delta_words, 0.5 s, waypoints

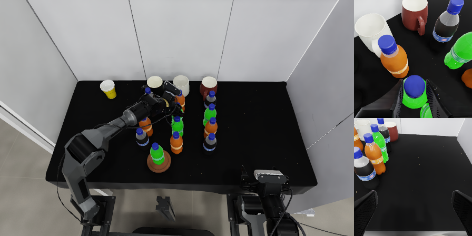R 272 713 222, 5 48 88, 100 -5 -3, 99. L -15 754 528, 42 76 50, 77 0 -64, 29. Camera 912, -2 85 52, 100 2 0

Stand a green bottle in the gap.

R right 0 L right 4 up 16 away 3 tipaway 2 tipright 2 close 16
